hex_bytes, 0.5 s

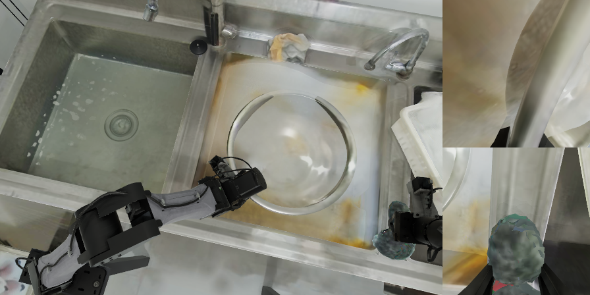R 448 783 56, 4 98 21, 100 -3 -9, 49. L 77 900 171, 38 87 30, 68 -49 55, 19. Camera 896, 0 95 31, 100 0 0

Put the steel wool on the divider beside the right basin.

7FE7FB8168037FA7FE42B7FF7E280B8187FB80CFFF
